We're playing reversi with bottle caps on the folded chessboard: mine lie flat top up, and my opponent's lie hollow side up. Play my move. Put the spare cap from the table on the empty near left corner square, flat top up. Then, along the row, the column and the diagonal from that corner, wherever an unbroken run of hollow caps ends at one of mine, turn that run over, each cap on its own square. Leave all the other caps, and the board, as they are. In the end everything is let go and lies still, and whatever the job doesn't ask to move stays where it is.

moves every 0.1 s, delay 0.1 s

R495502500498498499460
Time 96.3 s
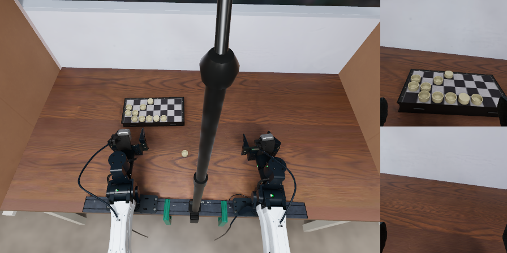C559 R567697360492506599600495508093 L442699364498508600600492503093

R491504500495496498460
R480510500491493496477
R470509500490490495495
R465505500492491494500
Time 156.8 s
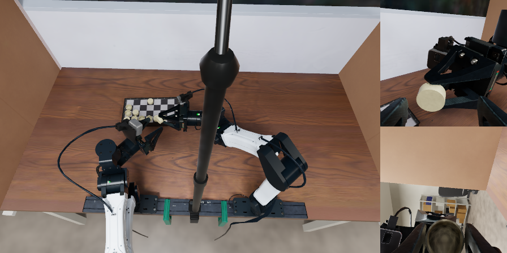C559 R474673364400497501497600504029 L471669354565497576576492435058

R497495485488495505500
R495496486489495506500
R494499487489495505500
R495501489491497502500
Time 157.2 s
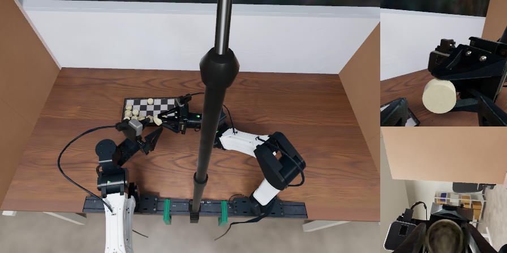C559 R473671360401488498488599496029 L471669354565497576576492435058

R496500491493498500500
R497497492497499501500
R498496493
R499496494
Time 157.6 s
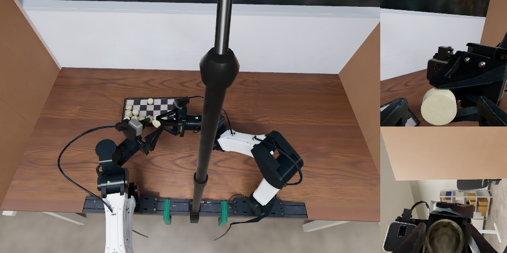C559 R472672359401488497488599490029 L471669354565497576576492435058

R499496494
R499496494
R500495495
R500495497
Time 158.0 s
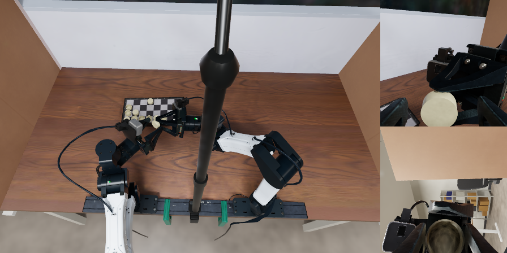C559 R471672358401487497488599489030 L471669354565497576576492435058

R501496498
R501496498
R501496498
R501496499
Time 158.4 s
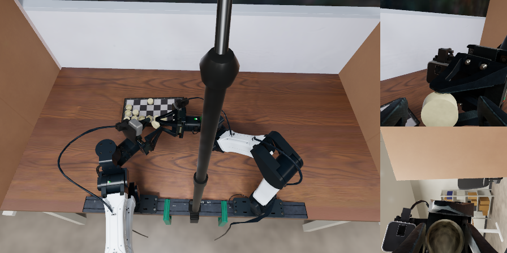C559 R471672358401487497488599488030 L471669354565497576576492435058

R501496499
R501496499
R501497499
hold
hold
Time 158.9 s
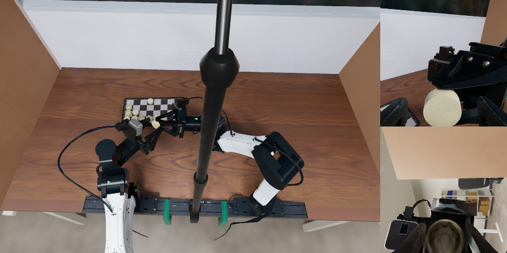C559 R471671358401487497487599489030 L471669354565497576576492435058

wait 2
L500500500500500500495
L500500500500500500495
L500500500500499500492
L500500500500499500492
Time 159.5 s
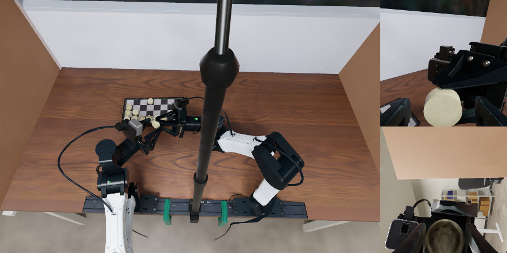C559 R471671358401487497487599489030 L471669354565497576576492435053

L500500500500500500492
L499501501499500500492
L499501501499500499492
L500501500499500499492
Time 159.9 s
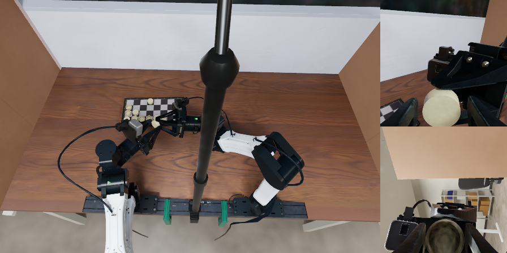C559 R471671358401487497487599489030 L471669353565497576576492435040

L500501500499500500492
L500500500500500500492
L500500500500500500492
L500500500500500500492
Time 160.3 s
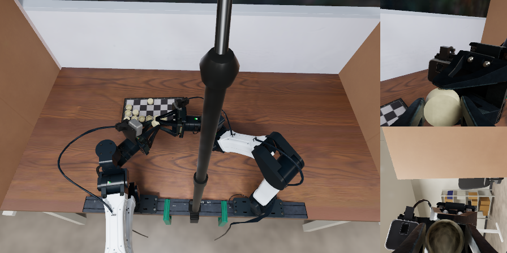C559 R471671358401486497487599489030 L471669354565497576576492435030

L500500500500500500495
L500500500500500500495
L500500500500500500506
hold
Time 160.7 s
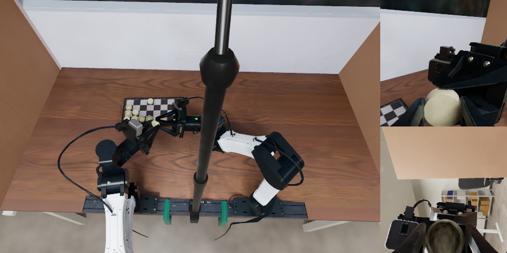C559 R471671358401486497487599489030 L471669354565497576576492435029

hold
hold
R500501500500500500529
R500501500500500500529
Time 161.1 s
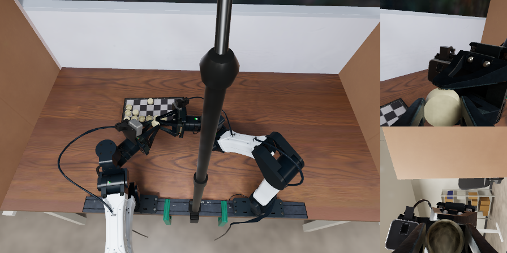C559 R471671358401486497487599489036 L471669354565497576576492435029

R500501500500500500515
hold
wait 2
L497499497
L494499493
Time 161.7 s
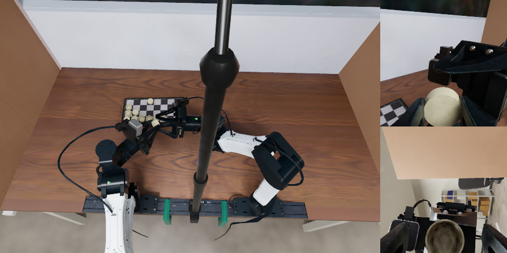C559 R471671358401487497487599489057 L471669354564497576576492436029

L492500491498501502500
L493499490496502504500
L494499495496504508500
L494496501498505512500
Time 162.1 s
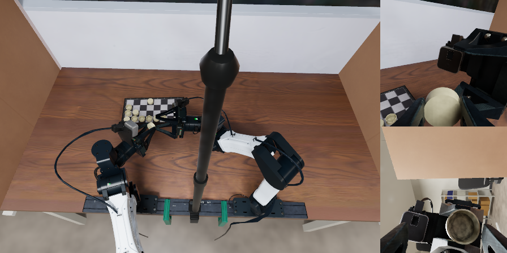C559 R471671358401487497487599489057 L467673353561504579578485440029

L493503511497505514500
L491507518498505516500
L490510525499504516500
L489512529499503517500
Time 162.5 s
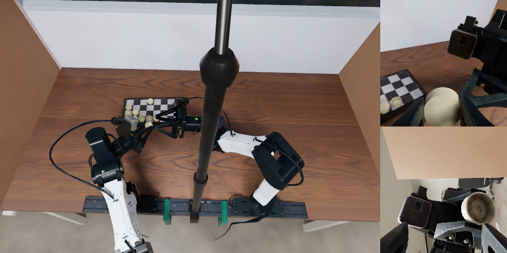C559 R472671358401487497487599489057 L464678357563519575578485439029

L488515531498502517500
L488515533497501517500
L487516534496501516500
L487515534496501516500
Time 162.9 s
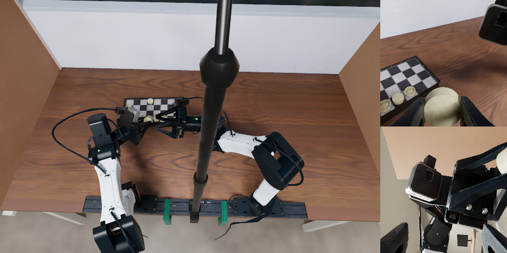C559 R472671358401486497487599489057 L461686367561533571578489438029

L486515534496500516500
L487516534495500516500
L487514535495501516500
L486515536494501515500
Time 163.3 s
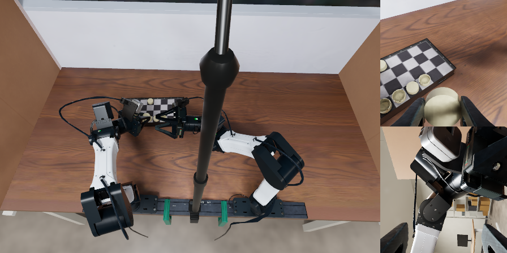C559 R472671358401486497487599489057 L457695378557549566579491439029

L486516536494501515500
L486516536494501515500
L486516536494501514500
L486517536494501514500
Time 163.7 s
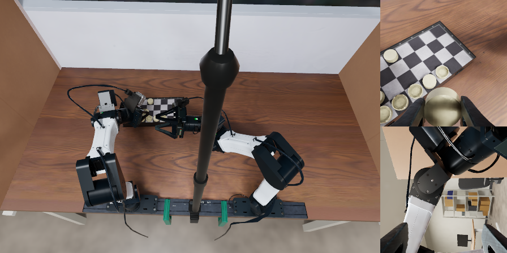C559 R472671358401486497487599489057 L454703389550563560579494440029

L486518536494501514500
L486518536494502514500
L486518537493502514500
L486518537493502514500
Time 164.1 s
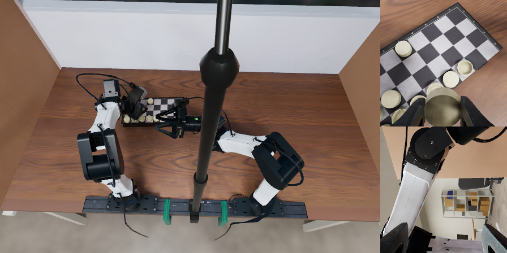C559 R472671358401486497487599489057 L450711400542575552580497440029

L487518538493502514500
L486519537493502514500
L487520536493501513500
L488520533493501513500
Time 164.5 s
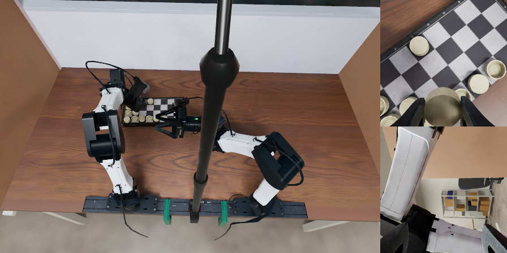C559 R472671358401486497487599489057 L446718410532585543579500439029

L491513524495501510500
L493512520495502509500
L494511517495502509500
L495512517495502508500
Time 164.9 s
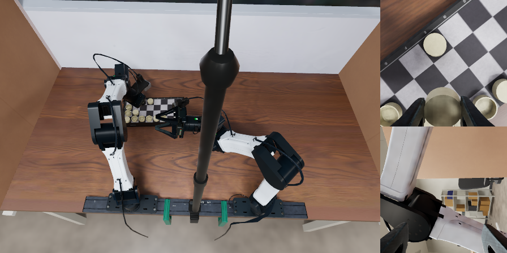C559 R472671358401486497487599489057 L444724417524591535579502439029

L497513512493502509500
L497511510493502509500
L498509509494502509500
L498505508497502506500
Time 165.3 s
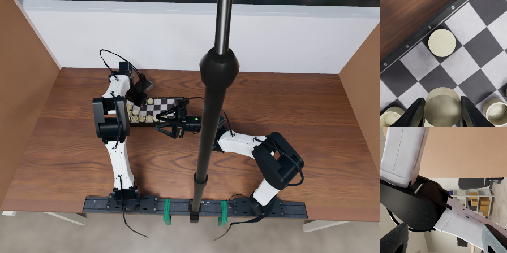C559 R472671358401486497487599489057 L443728419518595527579502438029

L498505507497502506500
L499506506496502505500
L500507506497502505500
L501508505498502504500
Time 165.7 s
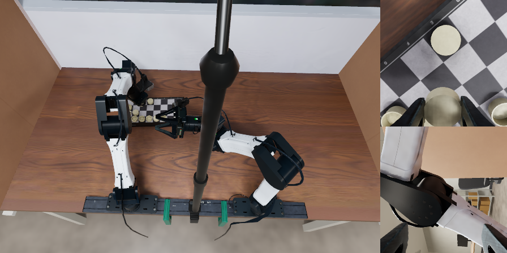C559 R472671358401486497487599489057 L442730420512597521578504438029

L500506505499502503500
L500504505
L501502505
L501501505
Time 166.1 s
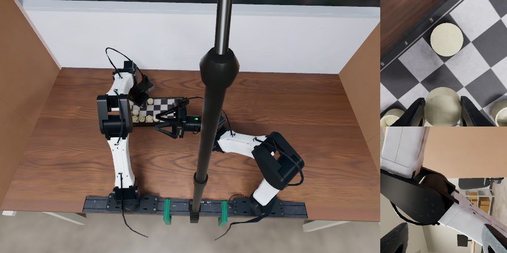C559 R472671358401486497487599489057 L442732420510598520578504438029

L502501505
L502501505
L502502503
L501501501
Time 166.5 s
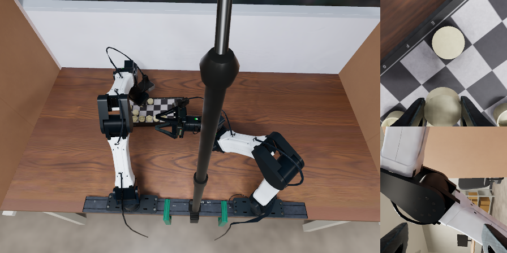C559 R472671358401486497487599489057 L442732420510598520577505437029

hold
hold
hold
hold
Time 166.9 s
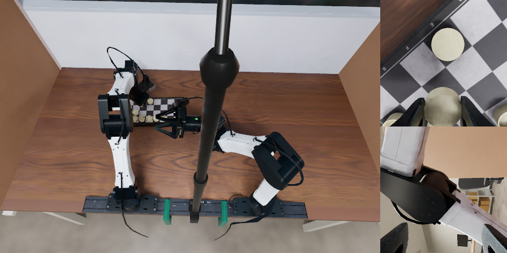C559 R472671358401486497487599489057 L442732421510598520577505436029

hold
L500504500499500500500
L499508500498499500500
L499511500
L499511500498500500500
L500507500
L500507501
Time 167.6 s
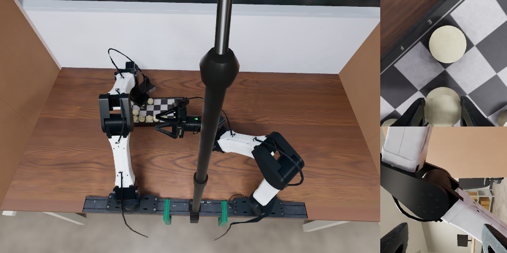C559 R471671358401486497487599489057 L442736420510598517577504436029

L500506501500499499500
L500507501
L500508501
L500507501499500499500
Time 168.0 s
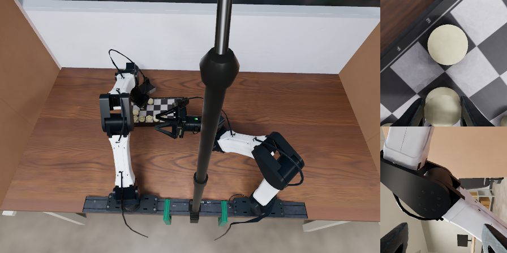C559 R471671358401486497487599489057 L442737421510598517577503436029

L500506500
L500504501
hold
hold
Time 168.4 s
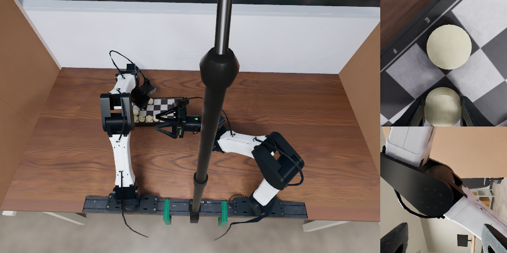C559 R471671358401486497487599489057 L442739421510598515577503436029

hold
hold
hold
L500500500501499500514
L501500500500500500514
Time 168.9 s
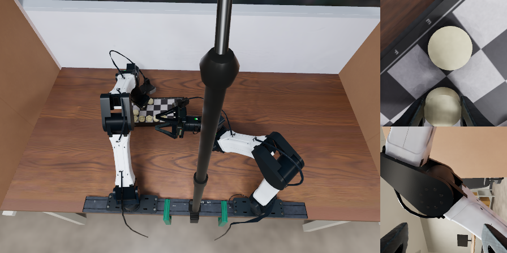C559 R471671358401487497487599489057 L442739421510598516577503436032

L501500499500500500508
hold
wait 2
L500491501503499500500
L500481503505499500500
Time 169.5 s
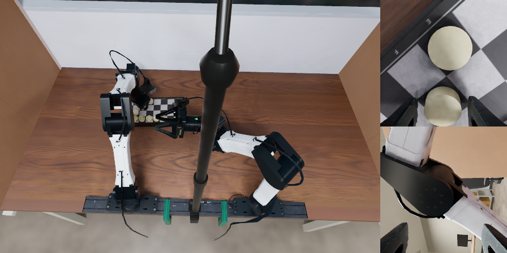C559 R471671358401487497487599489057 L442739421510598516577503436042

L500472504507500500500
L500461505509500501500
L500455506511500501500
L500454506511500501500
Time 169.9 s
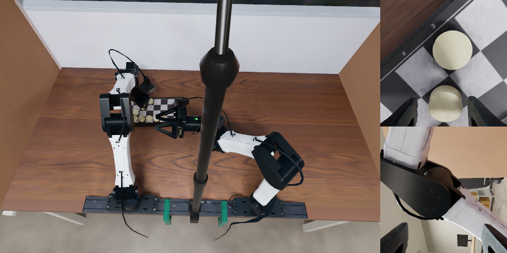C559 R471671358401487497487599489057 L442735422509598519577505436042

L499463501509501501500
L498470497507502501500
L495478489504503502500
L494483484503504502500
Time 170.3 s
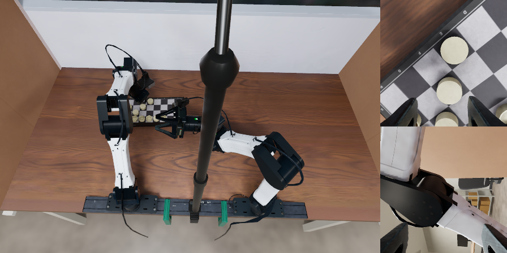C559 R471671358401487497487599489057 L442728422509596525576509436042

L491485477502504502500
L486486473502504502500
L484487471502504502500
L484489471502504502500
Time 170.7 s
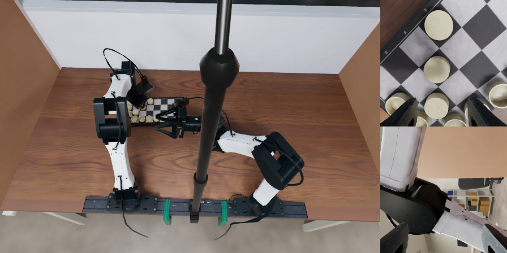C559 R471671358401487497487599489057 L440728415509597523573509433042

L486494473501505501500
L488498477500504501500
L491497484501504501500
L494498488501503501500
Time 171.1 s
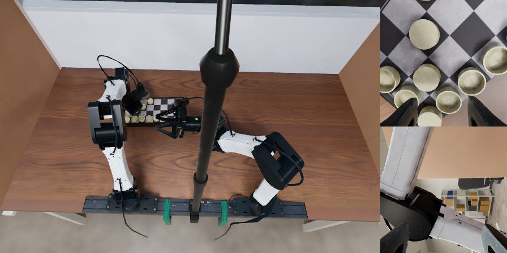C559 R471671358401487497487599489058 L436729406509598519571508430042

L495498491501503501500
L494498492501503500500
L494495494
L495496496501502500500
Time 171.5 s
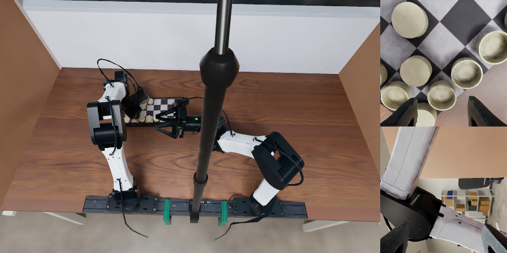C559 R471671358401487497487599489058 L435732403509598517569506428042

L497498498
L498500498500502500500
L498501498
L498503498
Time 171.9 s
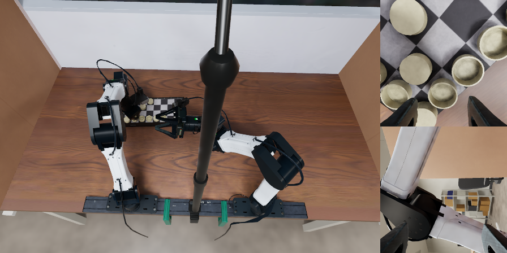C559 R471671358401487497487599489058 L435732403509598517567506426042

L497505497498500500500
L498505497
L498505498
L497504498
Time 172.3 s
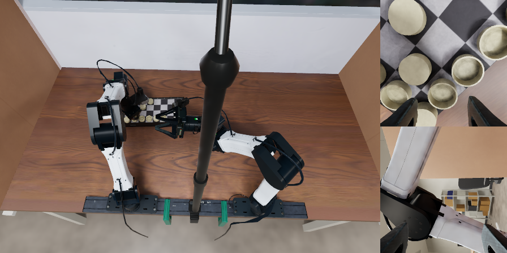C559 R471671358401487497487599489058 L435733403509598516567506426042

L497503498
L497502498
L497502498
L498502498
L498501499
L498500499
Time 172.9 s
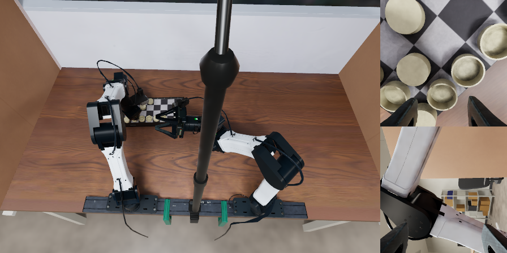C559 R471671358401487497487599489058 L435733403509598516567505426042

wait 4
L499501500
L498503499499500501500
L498507497
L498510497497500501500
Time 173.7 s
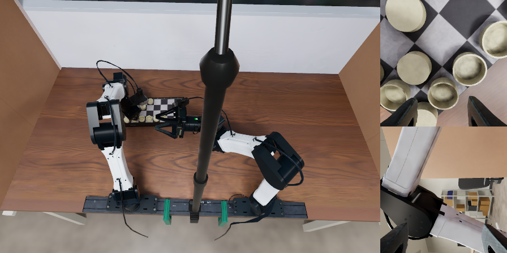C559 R471671358401487497487599489058 L434734402509598515567505426042

L498509496497500501500
L498510497
L499509498498500501500
L499509498
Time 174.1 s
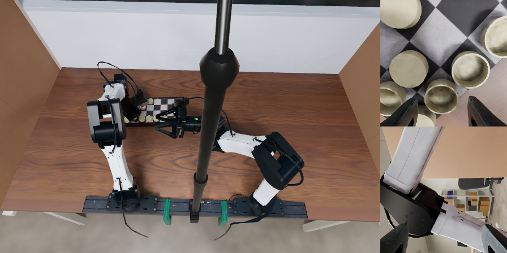C559 R471671358401487497487599489058 L434736402509599513567504426042

L499509499
L499507500
L499506500
L499505500
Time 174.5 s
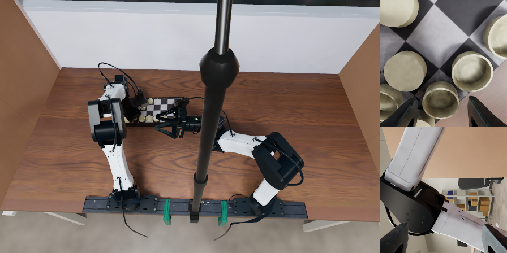C559 R471671358401487497487599489058 L434738402509599512567503426042

L500505499
L500504499
L500504499
L500504498
L500504498
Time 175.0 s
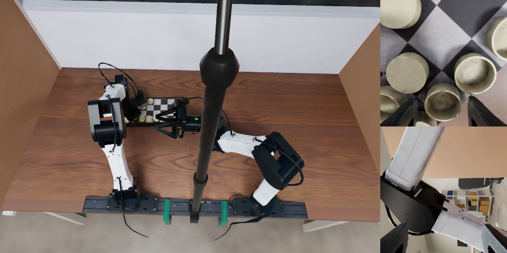C559 R471671358401487497487599489058 L433738402508599512567503426042

L500504497
L500502498
L501501499
L501501499
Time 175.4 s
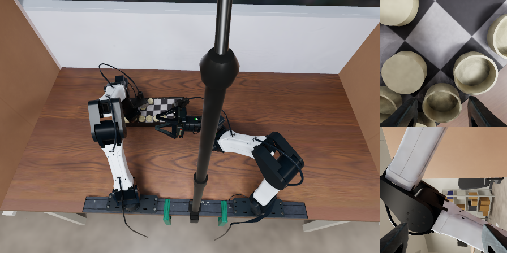C559 R471671358401486497487599489058 L433739402508599512567503426042

hold
hold
hold
hold
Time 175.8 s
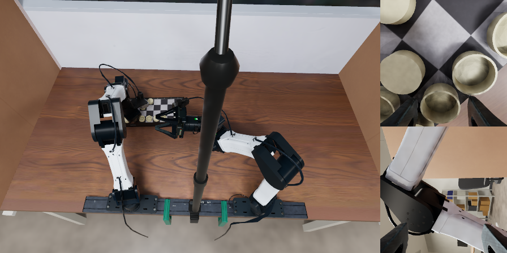C559 R471671358401486497487599489058 L433740401508599511567503426042

L500499501499500499495
L500499501499500499495
L500499501500500500492
L500497503501500500492
L500496502500500500492
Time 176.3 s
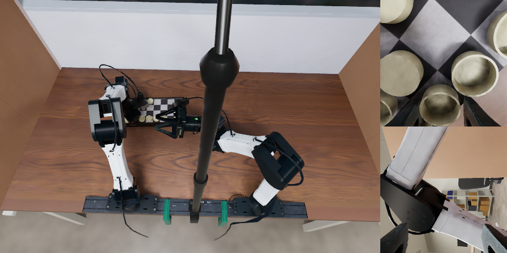C559 R471671358401486497487599489058 L433740401508599510567502426033

L500496502500500500492
L500496504501500500492
L500498502501500500495
L500499501500500500495
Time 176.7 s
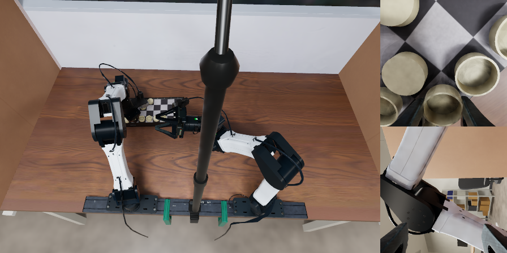C559 R471671358401486497487599489058 L433739402508599511567503426030

L500490502503500500506
L500481505506500501500
L499471506509500501500
L499462507511500502500
